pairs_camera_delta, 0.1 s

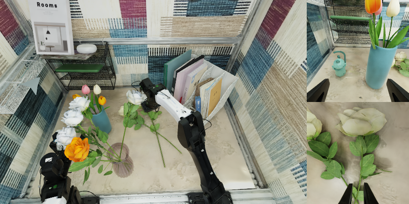R -28 41 972, -17 37 91, 88 -36 31, 20. L -375 153 761, -5 -71 70, 100 -4 3, 92. Camera 886, 0 -63 -78

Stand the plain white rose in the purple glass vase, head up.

R: position x=+3 y=+4 z=+1 rotation rx=-1.1 ry=+0.6 rz=-1.0 grip=+1 | L: position x=+0 y=+0 z=+0 rotation rx=+0.0 ry=+0.0 rz=+0.1
